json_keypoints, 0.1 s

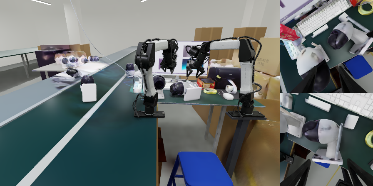R 289 -33 182, 20 24 -95, 36 -92 -16, 88. L 262 159 222, 48 -18 -86, -54 -83 -14, 53. Camera -857 344 489, 93 3 -37, 3 -100 0
{"right": {"points": [264.3, -61.7, 295.4, 269.1, 16.9, 190.0, 308.4, -82.1, 173.2]}, "left": {"points": [204.0, 179.7, 325.0, 241.7, 128.2, 216.9, 281.6, 189.0, 226.9]}}

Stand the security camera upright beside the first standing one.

{"right": {"points": [263.9, -60.3, 284.3, 264.1, 10.2, 173.3, 300.8, -90.2, 161.7]}, "left": {"points": [213.7, 230.6, 347.9, 272.5, 195.6, 242.6, 288.3, 266.9, 253.6]}}
